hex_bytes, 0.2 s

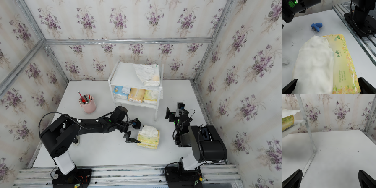R 230 750 501, -3 18 98, 100 7 1, 93. L 4 777 334, 86 48 -18, -24 8 -97, 93. Camera 870, 1 77 64, 100 -1 0

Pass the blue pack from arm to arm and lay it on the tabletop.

7ED7F67EA7FF7DF7E80008B9814657922832619004
